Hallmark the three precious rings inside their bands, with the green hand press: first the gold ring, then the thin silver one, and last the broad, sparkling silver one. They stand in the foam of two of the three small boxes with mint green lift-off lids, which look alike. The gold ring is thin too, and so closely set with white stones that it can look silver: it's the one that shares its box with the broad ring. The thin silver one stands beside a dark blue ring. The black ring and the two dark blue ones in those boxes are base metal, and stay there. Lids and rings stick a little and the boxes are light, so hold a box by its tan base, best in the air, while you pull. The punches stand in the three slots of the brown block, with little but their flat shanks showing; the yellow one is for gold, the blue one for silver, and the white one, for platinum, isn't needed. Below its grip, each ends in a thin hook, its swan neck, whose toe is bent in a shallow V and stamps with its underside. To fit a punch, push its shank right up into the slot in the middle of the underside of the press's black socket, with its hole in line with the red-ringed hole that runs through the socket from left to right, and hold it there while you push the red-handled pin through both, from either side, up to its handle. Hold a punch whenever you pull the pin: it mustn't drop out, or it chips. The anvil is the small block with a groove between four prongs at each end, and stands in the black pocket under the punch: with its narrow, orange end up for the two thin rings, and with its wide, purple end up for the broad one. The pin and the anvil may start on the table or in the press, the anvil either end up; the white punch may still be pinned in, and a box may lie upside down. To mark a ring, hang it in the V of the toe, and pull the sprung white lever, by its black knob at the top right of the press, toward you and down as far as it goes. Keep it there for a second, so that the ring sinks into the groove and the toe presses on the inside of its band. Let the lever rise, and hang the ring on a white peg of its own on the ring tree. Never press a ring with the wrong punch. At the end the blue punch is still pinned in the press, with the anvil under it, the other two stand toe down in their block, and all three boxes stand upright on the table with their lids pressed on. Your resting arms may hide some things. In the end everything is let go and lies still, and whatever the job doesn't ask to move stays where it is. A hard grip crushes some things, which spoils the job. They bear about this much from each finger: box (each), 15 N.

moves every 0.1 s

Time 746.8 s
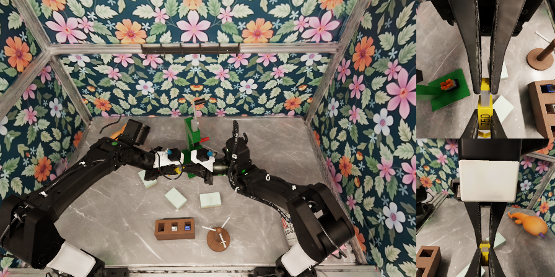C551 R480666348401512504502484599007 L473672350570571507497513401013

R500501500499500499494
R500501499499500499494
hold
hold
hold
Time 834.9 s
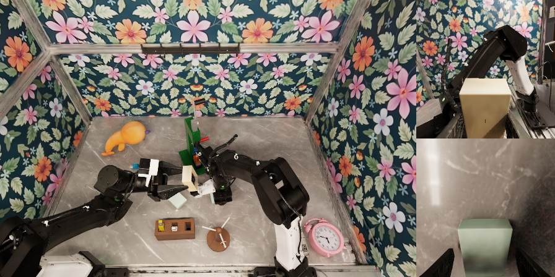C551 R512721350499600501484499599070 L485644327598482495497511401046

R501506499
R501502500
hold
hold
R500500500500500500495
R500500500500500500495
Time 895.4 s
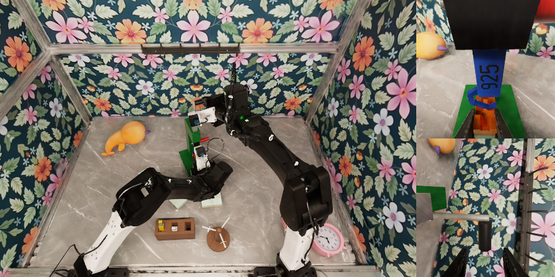C551 R497646404442534574488407533040 L488705388465520591593500536022

L503503501
L503503500
L502504500
L501505500
L501505500
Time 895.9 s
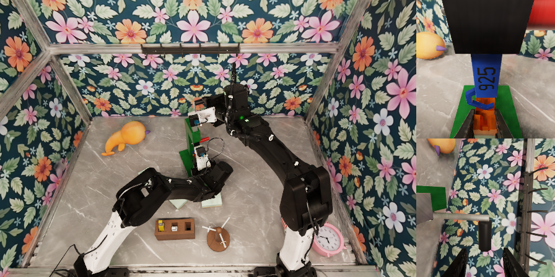C551 R497646404442534574488407533040 L488705388465520592593498536022

L500505500
L500505500
L502505495
L504505490
L505504485
L505504482
L503501483
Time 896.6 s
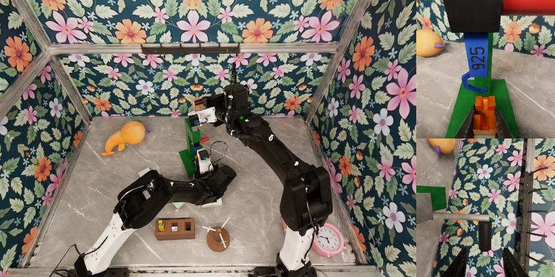C551 R497646404442534574488407533040 L492706384468520592594498534022

L501499484
L498497489
L496495494
L495493498501497499490
L495492500501497499490
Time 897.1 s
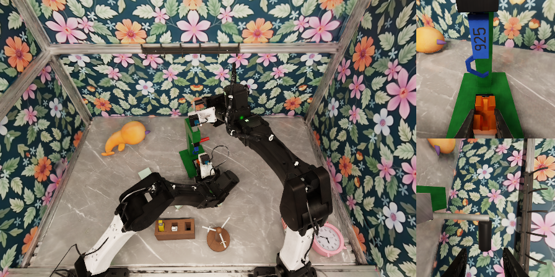C551 R497646404442534574488407533040 L492707381467521592594500534022

L496492500502498499490
L497491501
L498491501
L499492501
L499492501
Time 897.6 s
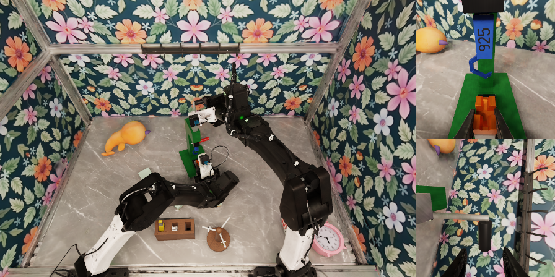C551 R497646404442534574488407533040 L492707381466521592594500535022

L500493501
L500493501
L501495500
L500497500
hold
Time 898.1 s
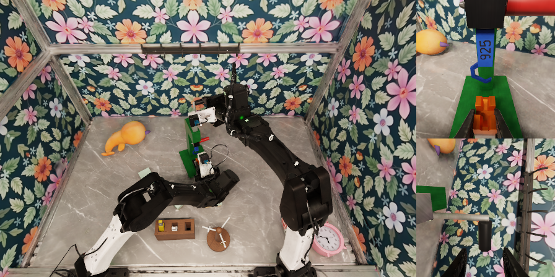C551 R497646404442534574488407533040 L492705381466520592594498535022

hold
hold
R500500500500500500534 L505499490499500500490
R500500500500500500534 L509496481498501501490
R500500500500500500518 L513492477491510504490
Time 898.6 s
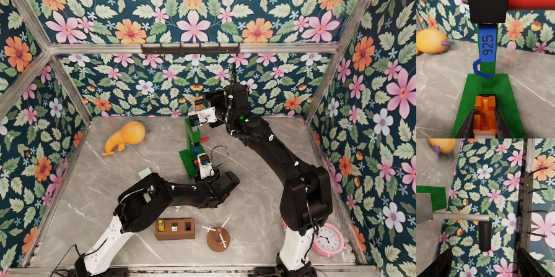C551 R497646404442534574488407533073 L492705378466521592594500535022

L518486476485519506490
L514477476479529509490
L512473477475537511490
L511473476476543512490
L513473476478548512490
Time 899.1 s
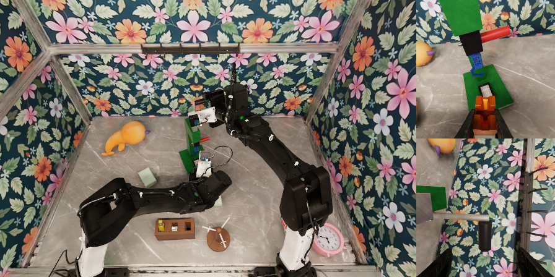C551 R497646404442534574488407533074 L493690367495539592599513500022

L512475477482551512490
L510477478485554512490
R503497489506492500500 L509477476490556510490
R507495477512484500500 L508477472493557509490
R508488456521476502500 L506477467497558507490
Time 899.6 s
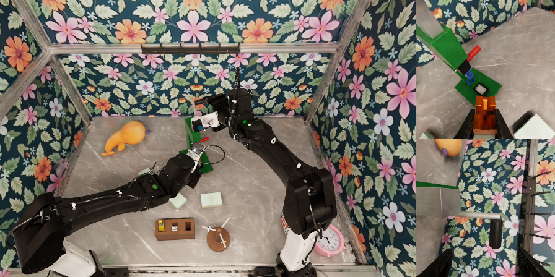C551 R499649402440535572485407533074 L489675362535551579585518451022

R505472442530470505500 L505476464500559505490
R493468432534466508500 L502476460503560503490
R485469428536464510500 L501475457505560501490
R477480429534463510500 L498474454508559498490
R474490429531464509500 L497471451509559495490
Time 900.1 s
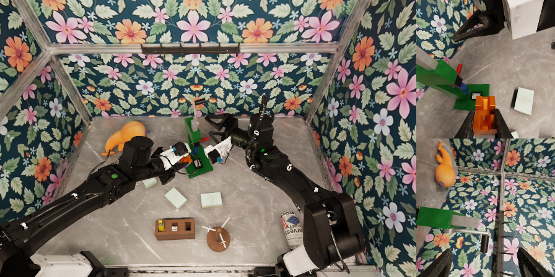C551 R500649377414508550489401497074 L480661353573549547539526412022

R471496431530464508500 L495467456510554491490
R470498430529465508500 L494461461511550488490
R470501432526467507500 L497461471511540487490
R471510438522469506500 L499465477509533488490
R477517453515475504500 L504478482505524491490
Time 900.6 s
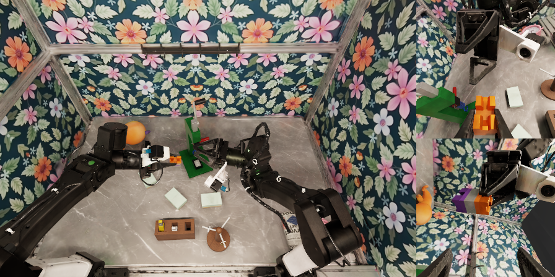C551 R489652354401491511505405468074 L474650347590539520504538407022

R482519464510481502500 L506489486501518493490
R490512478506488501500 L507497489498513494490
R495506487503493501500 L506498493497510495490
R497505495501497501500 L505498495497509495490
R497508498 L505499496497508496490
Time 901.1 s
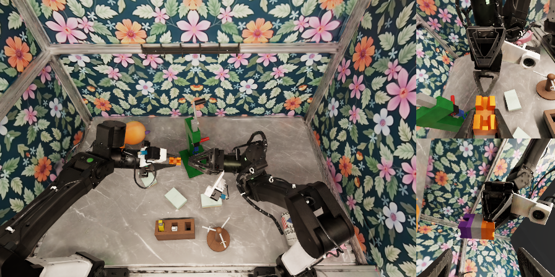C551 R486653347401488498512409460074 L474649345592537513498539408022

R497510499497499499500 L505497496498507496490
R497511500496499498500 L504494495499506496490
R498509500496499498500 L503493495500504497490
R498506501497499499500 L501494497500503498490
R499505500 L501498499
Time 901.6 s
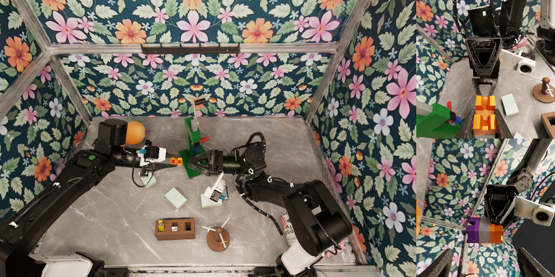C551 R486655347401489497512408462074 L475648344594534507494538408022

R499503500
L500503500
L500503501
L499502501
L500502501
L499502500
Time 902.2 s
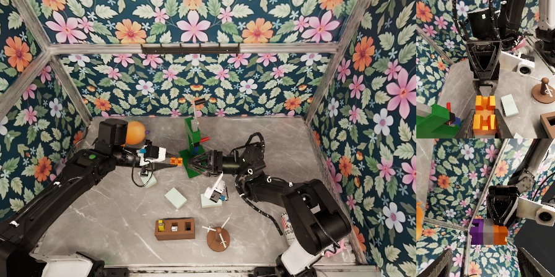C551 R485656347401489497511408463074 L475648344594534507493537407022

hold
hold
R490497499502500502500
R480495498504501504500
R474494499504501504500
R474491504504503504500
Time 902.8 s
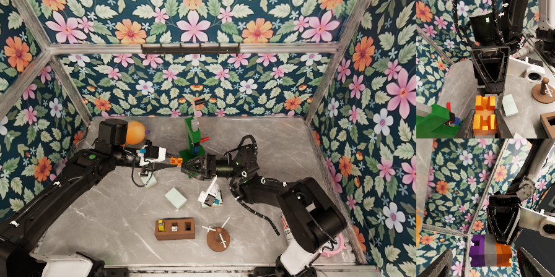C551 R479657343401488493513407465074 L475648344594534507493537407022

R484488509505504504500
R493489510504505503500
R498493511503505502500
R499495510503504502500
R499495509503504502500
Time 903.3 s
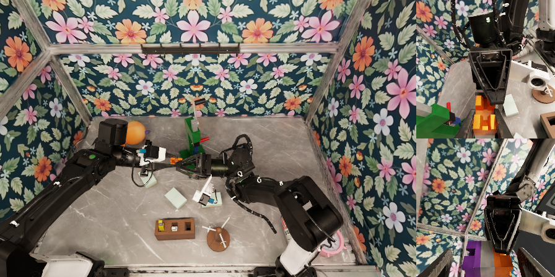C551 R477655344401487494514408463074 L475648344594534507493537407022

R499495508503503502500
R500495507503503502500
R500495505502502501500
R501497503
R501498501
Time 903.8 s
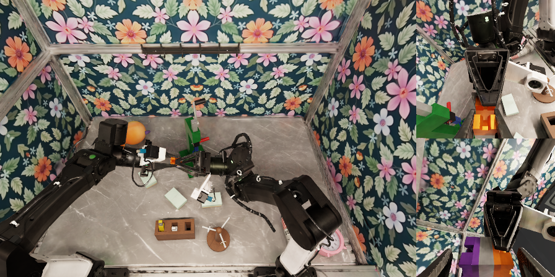C551 R476654346401486496515409461074 L475648344594534507493537407022

hold
hold
R500500499500500500493
R500500499500500500493
R500500499500500500486
R500500499500500500486
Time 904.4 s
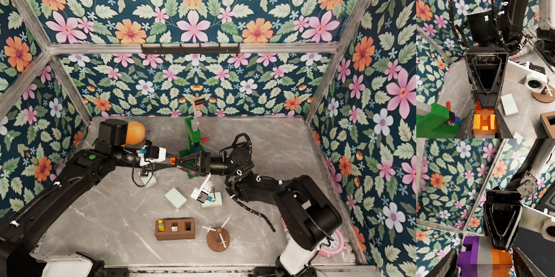C551 R476654346401486496515409460063 L475648344594534507493537407022

R500500499500500500486
R501500500500500500486
R501500500500500500486
R500500499500500500486
R500500499500499500493
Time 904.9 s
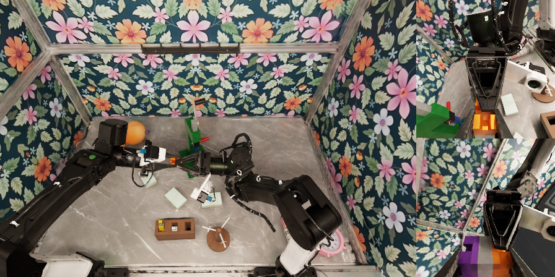C551 R476654346401486496515409460050 L475648344594534507493537407022

R500500499500500500493
R501500500500500500493
hold
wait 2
L500499500500500500526
L500499500500500500526
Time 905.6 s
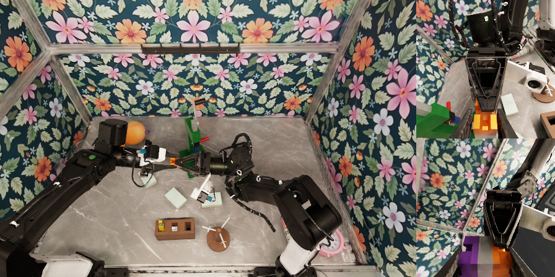C551 R476654346401486496515409460050 L475648344594534507493537407028

L500499500500500500518
L501501501
L501502502
L501502502
L491498500
L480495498
R505509502493504499490 L478492498501501499500
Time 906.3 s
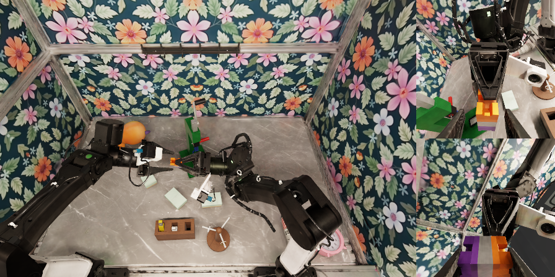C551 R476654346401486496514409461050 L471649345593535510496537407046

R510518504486508497490 L483487495503503498500
R514526506477511495490 L493484494511506497500
R516525509472512494490 L499483496517507496500
R515519511469511495490 L505483499529509494500
R513518510466508495490 L510483502540510493500
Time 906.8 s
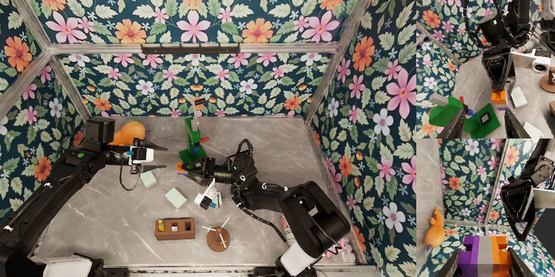C551 R481664346401494509505401487050 L468646346594531512493552415046

R509512508463505496490 L513489502545511493500
R506507506461502497490 L516490501548512493500
R504496504460499499490 L517490500550512492500
R503485503460497501490 L518489497551513492500
R503471501461495504490 L517488497552512492500
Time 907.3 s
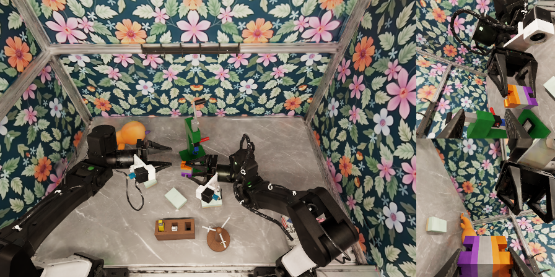C551 R483666348401503513501405532050 L471647347597518515491589454046

R504462498462494505490 L517488497552511492500
R508458493463494506490 L517493497551509492500
R512457490463494507490 L516498497549508492500
R516462488464496507490 L514502495544506493500
R517467488465497507490 L512504493541505493500
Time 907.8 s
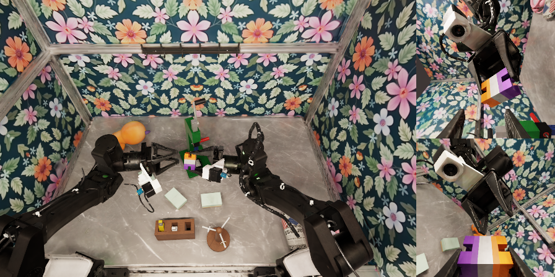C551 R488652346400499510507427568050 L476649347599503511496600509046

R515478492468499506490 L510506492532504495500
R512487495469500505490 L508508492524503496500
R506499501471500503490 L506504494515502497500
R502506505472500502490 L505502495509502498500
R498510507476500501490 L504502497504501499500
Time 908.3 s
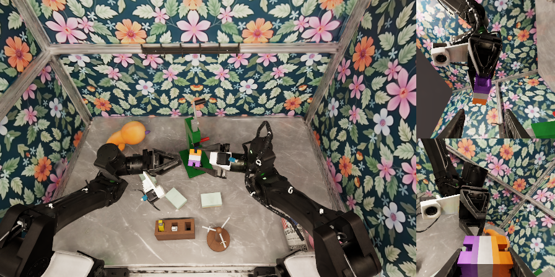C551 R491648345401497511511453588050 L477650345600496509501594533046

R497512510479500500490 L504504497
R497511509485500499490 L504506498
R498506507490500499490 L504506498
R499500505495500500490 L504506499
R499497504 L502505501
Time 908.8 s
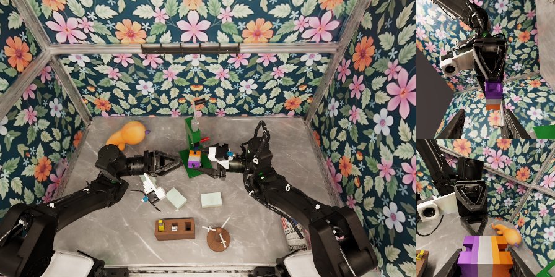C551 R490651346401500511511467594050 L478651344600496507501594534046

R499497504 L501503501
R499497504
R499496504
R500496503
R500497501
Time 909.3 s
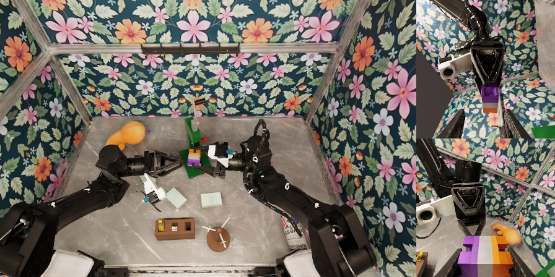C551 R490650347401499512511468594050 L478652345600496507501594533046

hold
hold
hold
L510503500498500500500
L519506500496500499500
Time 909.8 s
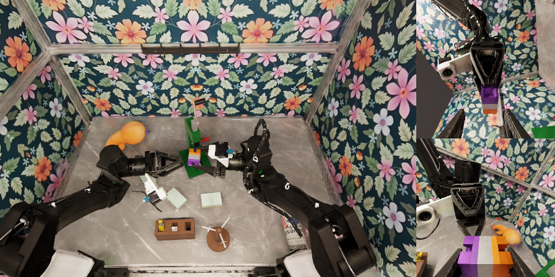C551 R490650347401499512511468594050 L480652344600496507501594533046

L525505500496500499500
L525502504497499499500
L515495506
L508491507
L502490507
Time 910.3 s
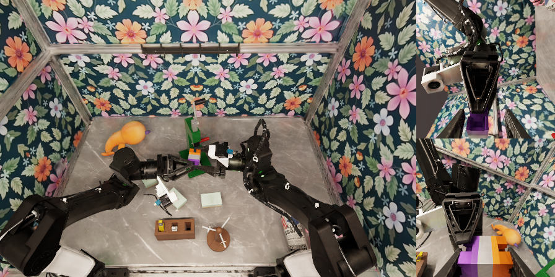C551 R490650347401499512511468594050 L487655343600497507501596529046

L501491505
L501491504
L501491504
L501493503
L501496502
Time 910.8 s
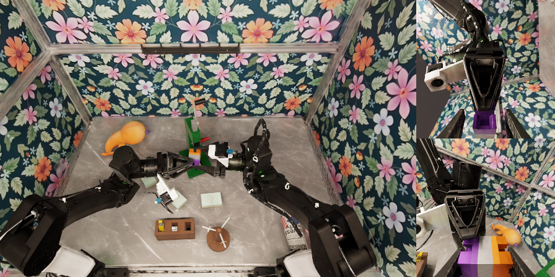C551 R490650347401499512511468594050 L487653344600495508502595531046

hold
hold
hold
L500501500499500501493
L500501500500500501493
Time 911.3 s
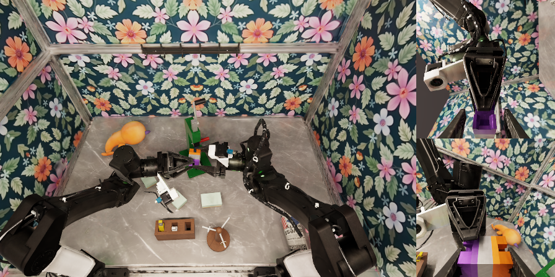C551 R490650347401499512511468594050 L488653345600496508502596529042

L500500500500500500486
L499499500501500500486
L499499500501500500486
L499499500501500500486
L499499499501500500486
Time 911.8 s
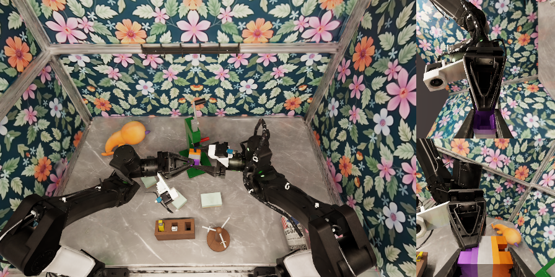C551 R490651348401500512512468594050 L488653345600496508502596529022

L499500499501500500487
L500500499501500500493
L500500499501500500493
L500500499501500500493
hold
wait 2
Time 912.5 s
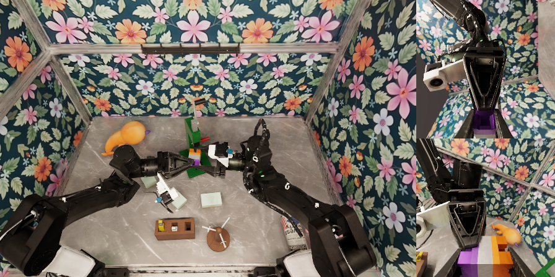C551 R490651348401500512512468594050 L488653345600496508502596529022

R500499500501500500525
R500499500500500500525
R500500500500500500517
hold
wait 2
R510501499
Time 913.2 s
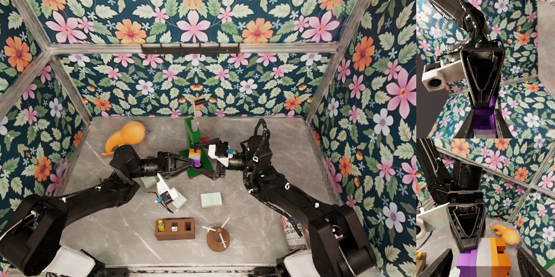C551 R490650348401499512512467594073 L488653345600496508501595530022

R519502498
R526502496 L496504502494494498490
R527503492 L494509505488488497490
R517506490 L490513511481481494490
R508508491497498499500 L488510516477476491490
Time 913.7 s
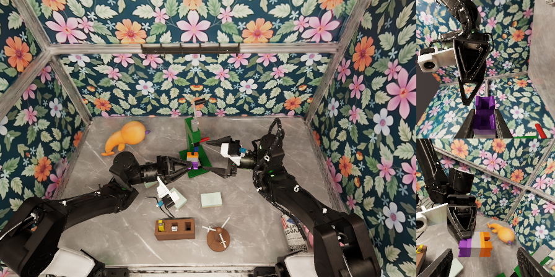C551 R498648348401498513513465593073 L486659346598498520499599517022

R502509493496498499500 L485510520474472489490
R501509494496499499500 L483511522472469488490
R501509495496499499500 L482514522471467486490
R501509495496500499500 L481517522469466485490
R501507496497500500500 L480521523468465483490
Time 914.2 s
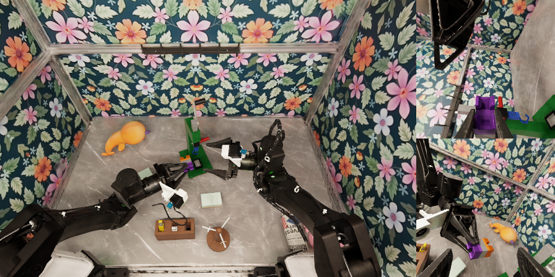C551 R499650347401499512511466593073 L482668350584503554509598481022

R501504497 L479522524468464482490
L479524524469462480490
L479526523470462479490
L480530522472461478490
L480533521473460478490
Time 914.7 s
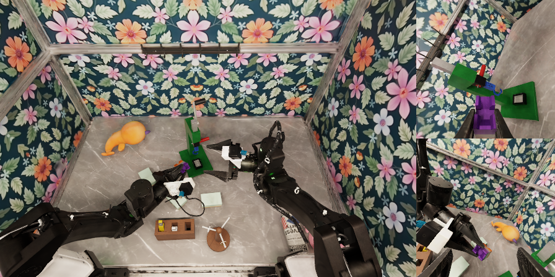C551 R499651346401499512511468594073 L479676354560512579537583459022

L483531520477459477490
L485523520481457475490
L487519520487456473490
L487520517490456472490
L490523515494456471490
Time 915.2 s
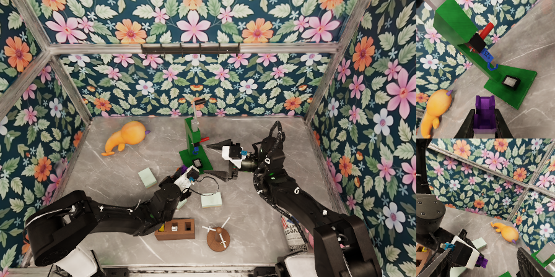C551 R499650346401498512512468594073 L477690360519526595577556469022

L492524514498457472490
L498523515502459472490
L501524514505461473490
L507522516508464474490
L512520517509468476490
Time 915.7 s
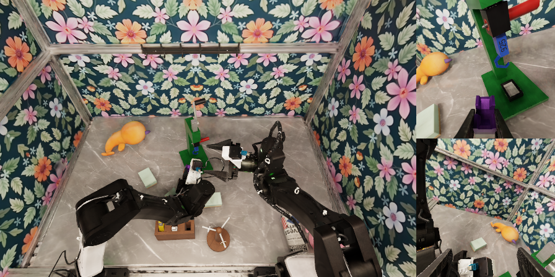C551 R499650346401498512512468594073 L483699368484525595596526509022

L523511522512474475490
L531502526514479474490
L525500526516484476490
L516502525516489478490
L495517518512491488490
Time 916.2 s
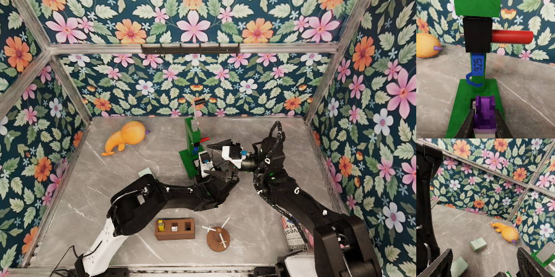C551 R499650346401498512512468594073 L495699378473519595596492528022

L484527515510493493490
L482522512507494497490
L484515507504495500490
L492505504503496501490
L496502501502497501490
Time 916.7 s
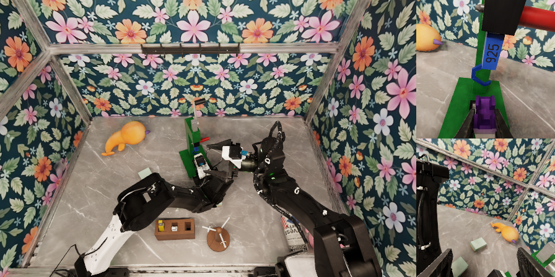C551 R499650346401498512512468594073 L492705382471514595593482531022

L496504501501497502490
L496505500500498503490
L496506500500498503490
L497506501499499503490
L498504501
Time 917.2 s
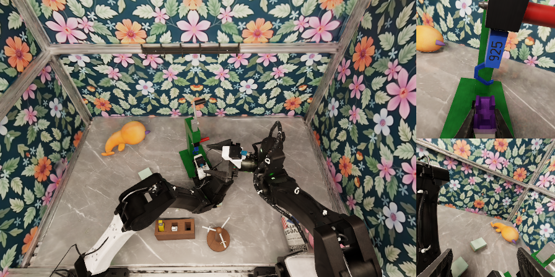C551 R499650346401498512512468594073 L491705381469513594593483533022

hold
hold
hold
L498499504
L496500508500499500490
L495500510
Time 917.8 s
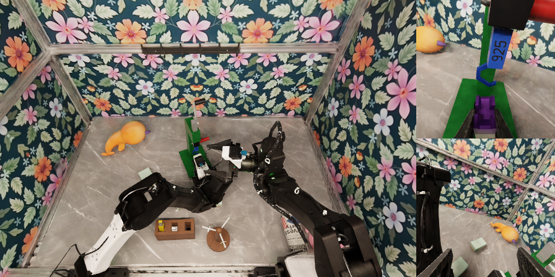C551 R499650346401498512512468594073 L490706383468513594593485534022

L496500511
L500500508
L502499508
L503499508
L504499507
